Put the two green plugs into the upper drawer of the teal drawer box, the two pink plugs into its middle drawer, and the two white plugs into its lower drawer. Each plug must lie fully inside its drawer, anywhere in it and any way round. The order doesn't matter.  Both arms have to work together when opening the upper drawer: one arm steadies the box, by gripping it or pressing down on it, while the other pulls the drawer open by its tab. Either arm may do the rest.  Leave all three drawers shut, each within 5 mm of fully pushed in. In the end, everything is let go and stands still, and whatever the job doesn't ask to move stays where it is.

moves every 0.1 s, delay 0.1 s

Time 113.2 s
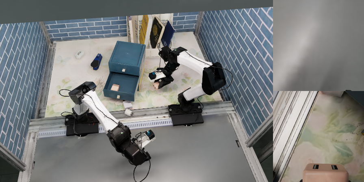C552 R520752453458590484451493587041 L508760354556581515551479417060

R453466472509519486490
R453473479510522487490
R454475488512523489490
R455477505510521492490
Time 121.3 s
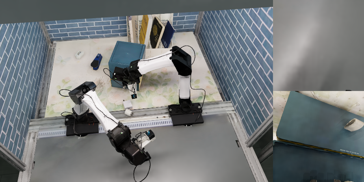C552 R486760473492576565402507480020 L508760354556581515551479417060

R503497503
R503497503
R503497503
R502498502
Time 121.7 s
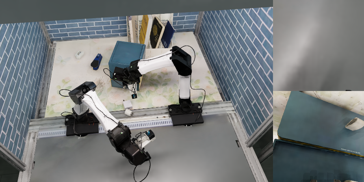C552 R487759474493575566402509480020 L508760354556581515551479417060

R501498501
hold
hold
R498499500
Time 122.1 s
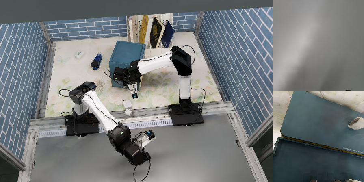C552 R487759474494575566402510481020 L508760354556581515551479417060

R498500500
R497500500
R497500500
R497500500
R497501500
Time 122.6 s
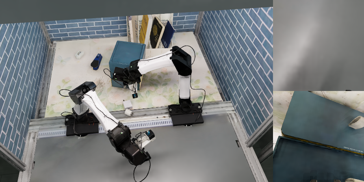C552 R487759474495574567402510481020 L508760354556581515551479417060

R498501499
R498501499
R498501499
R496498488
R495494478
R495495466496500500500
R498502456492499498500
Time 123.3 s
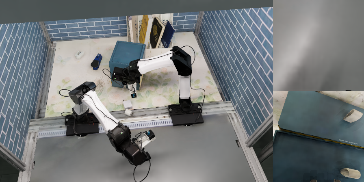C552 R485755471491573568402506481020 L508760354556581515551479417060

R503520455482499495515
R507535457473499493515
R507543454464499492533
R505544447457497491525
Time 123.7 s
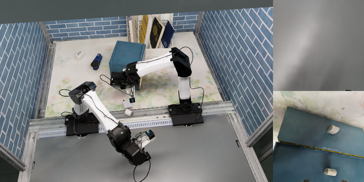C552 R483758460491582556402504479046 L508760354556581515551479417060

R503540446457496492534
R504535449459496492521
R505528455465496493511
R505523460470496494500
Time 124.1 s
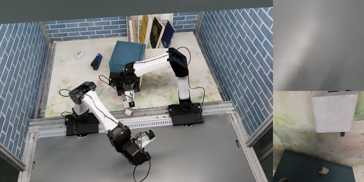C552 R483767450494596527403501477079 L508760354556581515551479417060

R505516469478496495500
R506512476484497496500
R506509482488497496500
R506509485490498496500
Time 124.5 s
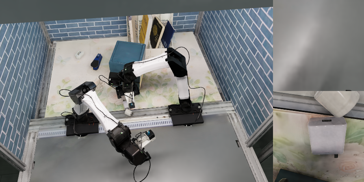C552 R483769446494599516403499475079 L508760354556581515551479417060

R506508486491498496500
R506508487492498496500
R506507489493499496500
R505505491495499497500
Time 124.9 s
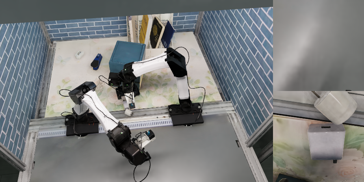C552 R483770444496599511403499474079 L508760354556581515551479417060

R504503494497499498500
R503502497
R502501499
R502501500
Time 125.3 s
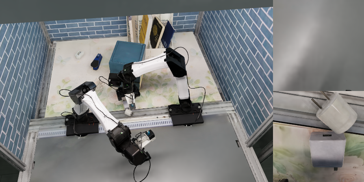C552 R484771442497600508404499473079 L508760354556581515551479417060

R502501500
R502501501
R502501501
R501501501
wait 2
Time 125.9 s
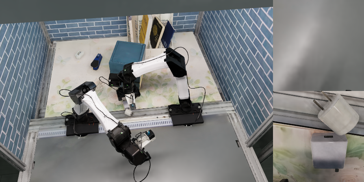C552 R484771442498600508404500473079 L508760354556581515551479417060

hold
R497509500
R493518498500499500500
R492529499
R490535500
R491530500
R489523501500499504500
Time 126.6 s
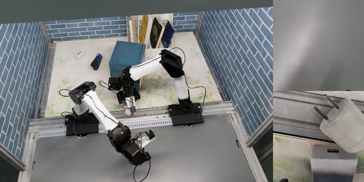C552 R485782442502600508404504473079 L508760354556581515551479417060

R488515501500499505500
R489511501500499505500
R491507501500499504500
R493504500
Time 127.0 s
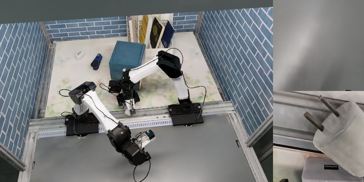C552 R484785442500600508404502472079 L508760354556581515551479417060

R494503500500499502492
R495503500500500502492
R496503500500500501491
R496503500500500501495
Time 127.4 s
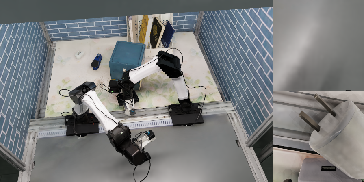C552 R483785442499600508404501472070 L508760354556581515551479417060

R496502500500500501493
R497501500500500501495
R497500500500500501493
R498500500500500501495
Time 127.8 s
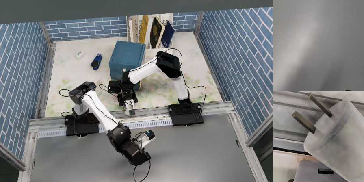C552 R482786442498600508404501472061 L508760354556581515551479417060

R499500500500500500475
R500500500500500500478
R500500500500500500488
R500500500500500500488
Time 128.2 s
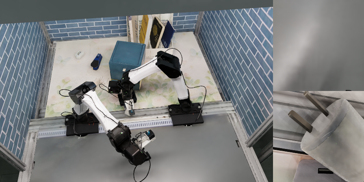C552 R482786442498600508404500472049 L508760354556581515551479417060

R500500500500500500488
hold
R500489500
R500477499
R499461499500500501490
R497445500500501504490
R497428502499503511490 L498502512501497500500
R498415503499506517490 L497503524503495499500
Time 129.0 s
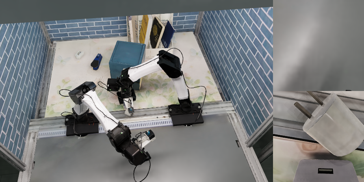C552 R481776442496600508404498472049 L508760354556581515551479417060

R499408504498507522490 L492505543506491498493
R498407505497509525490 L492504559507488496493
R499410505497510526490 L492503573509484494492
R499411504496510527490 L492502579510483492500
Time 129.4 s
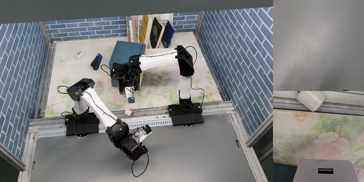C552 R479750444473596509406475478049 L504763370554580525559485420052

R499415503496509527490 L491503582511482491494
R499418504496508527490 L490504583511482491500
R499428503497507525490 L489503582512482490494
R499435502497506523490 L488502581513482490500
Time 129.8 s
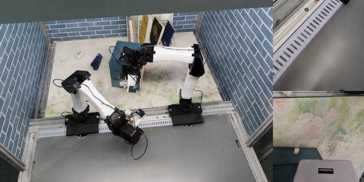C552 R479728446452587510413454485049 L499766396552574543572489432045

R499447501497505519490 L487502580514483490494
R498454501497505517490 L486502581514483490500
R498464500498503514490 L484502580514483490495
R498472500498502511490 L484502578515482490500
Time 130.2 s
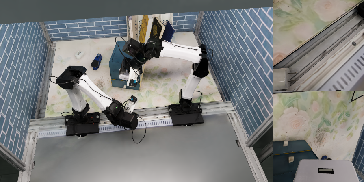C552 R479719446444582511417445489049 L493769422546564561584490447038

R498475500498502510490 L483503576515482491500
R498476500498502510490 L481504576514482491500
R498476499499501510490 L480504571513483491500
R498476499499501510490 L481503565512484490500
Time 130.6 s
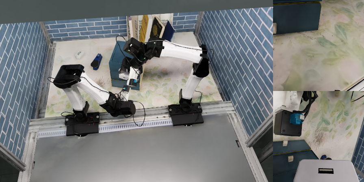C552 R480718446443581510418444490049 L483774450532553578594491468037

R497477499499501509490 L485502553510487491500
R496483500500501507490 L487503546509488492500
R496492500500501504490 L491503534507492494500
R498500500 L493503525506494495500
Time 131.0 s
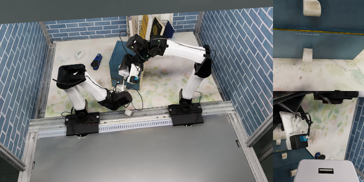C552 R479712446437577510422438491049 L477776463524547585597487480037

R499503500 L498500514504497496500
R500503500 L500499507503499497500
R500503500 L500499503
R501504500 L498501502
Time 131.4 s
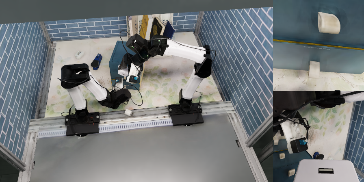C552 R479712446436576511423437491049 L478775466525543587597483481037

R501504501 L496503502
R501504501 L495504502
R501503501 L495504501
R500502501 L497502501
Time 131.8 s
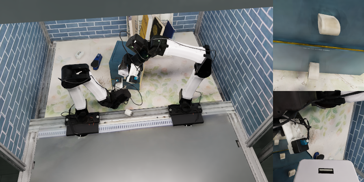C552 R479712446437577510423437491049 L477776466524543587597484481037

hold
hold
hold
hold
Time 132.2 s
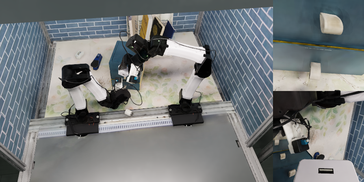C552 R479712446437577510423437491049 L477776467524543587597484481037

hold
L501504505
L502507509
L504509514
L508508516
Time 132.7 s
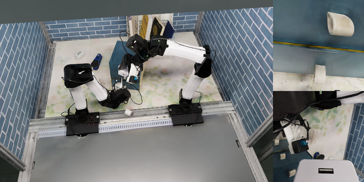C552 R479712446437577510423437491049 L476778470520543588598487484037

L512506514499503497500
L514504512499504496500
L514502508499505497500
L513501506499504497500
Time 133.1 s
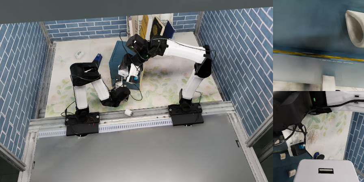C552 R479712446437577510423437491049 L476781474519543588598487485037

L513499503499504497500
L512498501499504497500
L512498500499504497493
L512498500499503496493
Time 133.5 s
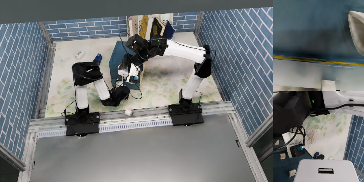C552 R479713446437577510422438491049 L476781475520542588598487484034

L511498500499503497494
L509499500499502497500
L508498500499502498500
L506499500
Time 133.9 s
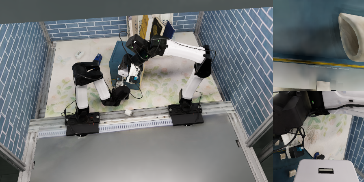C552 R479713446437577510422438491049 L478781475522543588597485483028

L504499500499501499495
L502500500499501499495
L501500500500500500484
L500500501500500500486
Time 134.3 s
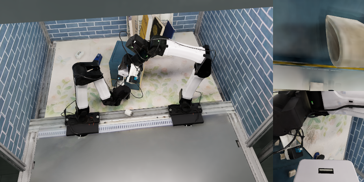C552 R479713446437577510422438491049 L479781475524543587597484481018

L500500501500500500493
hold
L499500494499500500500
L497500487497500500500
L495500475495501501506
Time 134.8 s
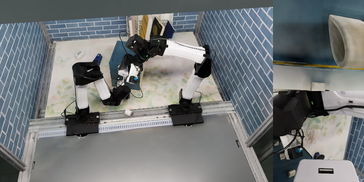C552 R479713446437577510422438491049 L479781474524544587597484481015

L491501466492501501500
L489501459491501501500
L488501455490500501500
L488501453489500500500
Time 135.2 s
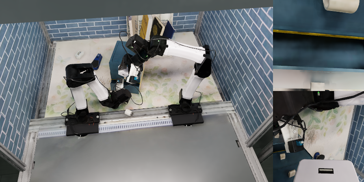C552 R479713446437577510422438491049 L477781463524550583597487480015

L489501453488499500500
L490501456488498499500
L490501459488498499500
L491500465489498498500
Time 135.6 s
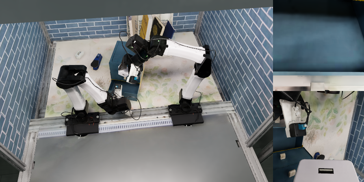C552 R479713446437577510422438491049 L474781450524558578597488479015

L492500470490498498500
L494500481492497497500
L496500489494497497500
L497500494495497497500
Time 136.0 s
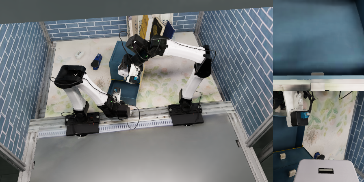C552 R479713446437577510422438491049 L473781444523562575597487481015

L498499495496498498500
L498499495497499498500
L498499496497499498500
L498499497
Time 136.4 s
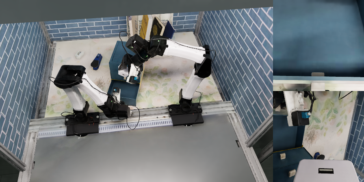C552 R479713446437577510422438491049 L473781443524563574597486481015

hold
hold
hold
hold
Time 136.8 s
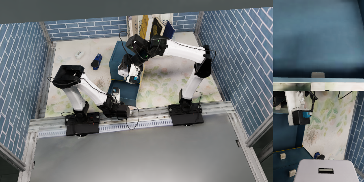C552 R479713446437577510422438491049 L473781442524565572597484482015

hold
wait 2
L500499501501499500522
L499499500501500500522
L498497492502501502514
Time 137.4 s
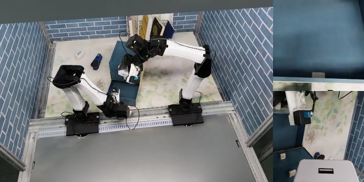C552 R479713446437577510422438491049 L473781442524565572597481484035

L496495484502502503500
L491487484504500504500
L484482490507498505500
L475471508512494506500
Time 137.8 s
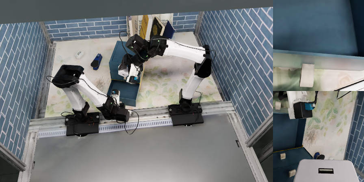C552 R479713446437577510422438491049 L474778436528565571596477484036

L469460522517492506500
L464448537521490505500
L460440546524489506500
L453436550526488508500
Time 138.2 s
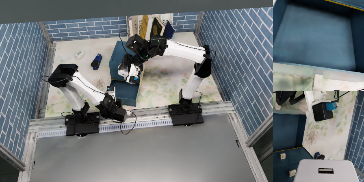C552 R479713446437577510422438491049 L467765442521555581596475492036

L449434550527489511500
L443434545527489514500
L439435541526488517500
L439441533522489521500
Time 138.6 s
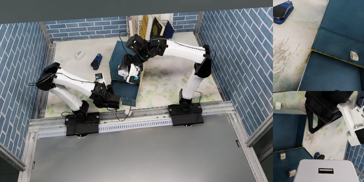C552 R479713446437577510422438491049 L451746457507536593596472504036

L440446526518489523500
L450459517508491524500
L460470510500493524500
L480488503489498523500
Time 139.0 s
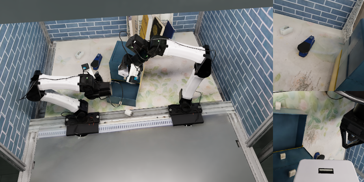C552 R479713446437577510422438491049 L435732464490526596596477516036

L494502498480503520500
L507518494469508517500
L514528491462511514500
R494510504499501497490 L510533492461513512508
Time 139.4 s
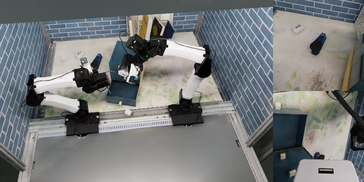C552 R479713446437577510422438491049 L432732463486545588597490520036

R487519509499502494490 L504534493461515509508
R478536516498504489490 L492534494464517507509
R473547521498505486490 L487531494467519505505
R467552525497505487490 L492531494471524502507
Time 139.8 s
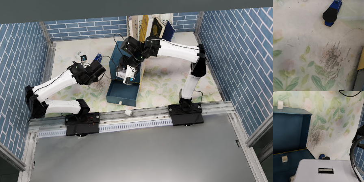C552 R473723450447584511415447495049 L424740462482572567597501524048

R464551528498505490490 L498533495473529500500
R468543525498504492490 L504532495477531498507
R473537520498503494490 L507528495482531496500
R488538510496505487490 L511521496488529495506
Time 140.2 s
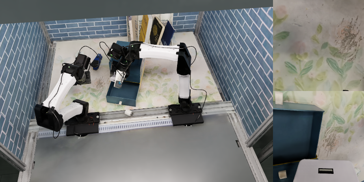C552 R463741459460591512408460502049 L418749459489587549599504515056

R501544503494508479490 L511517498493525495500
R516558496494511470490 L512511500496520497500
R530571492495513464490 L512507502499516498500
R534573492497511469490 L511504504500513498500
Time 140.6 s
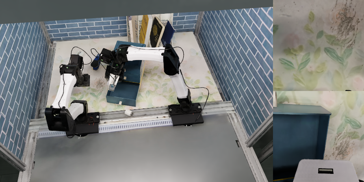C552 R462760461485598509402484513049 L418752458499590544600501501059

R531568490498508477490 L509504504500510499500
R523553492499505486490 L507503504500509499500
R515544494500503492490 L506503504500507499500
R508533496500502496490 L505503504501506499500
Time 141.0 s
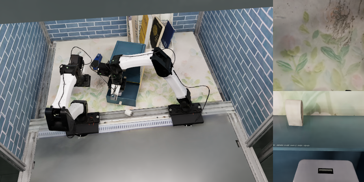C552 R468776459499600508402498518049 L420752458502590544600500495059

R507527496500501497490 L503503503500504500500
R507518496500500497490 L501501502
R507513495500500496490
R509511495499500495490
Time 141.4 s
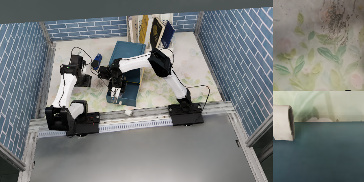C552 R467779459497600509402496518049 L421753458504590543600500492059

R511511494499500495490
R511510494499500495490
R511509494499500494490
R510507495499500495490
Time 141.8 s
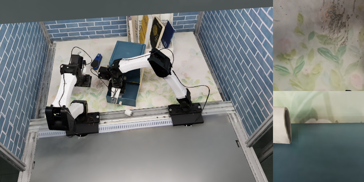C552 R468780459498600509402497519049 L421753459504590543600500492059

R509505496499500496490
R508503498499500497490
R506501499
R503499500
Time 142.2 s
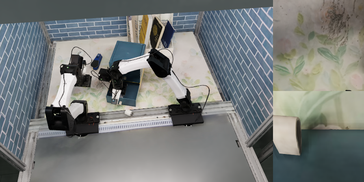C552 R469782458501600508402500519049 L421753459504590543600500492059

hold
hold
hold
hold
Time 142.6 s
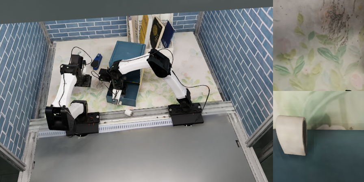C552 R470782458502600508402501519049 L421753459504590543600500492059

hold
R499498501501500500517
R499497501501500500517
R499485501500500500513
R497473500
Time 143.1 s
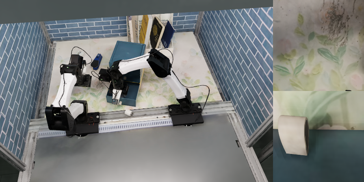C552 R471781458503600507402502518065 L421753459504590544600500492059

R499456498500503500500
R503445496500505499500
R518449488501512494500
R531456481501518490500
